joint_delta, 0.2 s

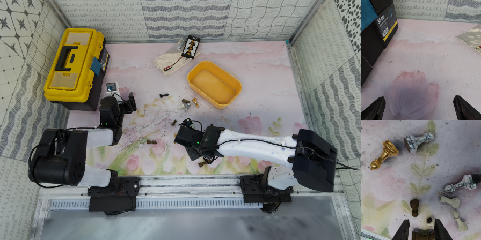R joints 67 92 57 -45 9 40, 143 -32 60, 19 9 -98, 44 -90 0, 30. L joints -6 89 21 43 -11 -3, 378 293 76, 89 7 -44, 8 -100 0, 84. Camera -36 24 838, 36 1 -93, -1 -100 -2

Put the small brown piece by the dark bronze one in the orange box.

R506513506493498510499
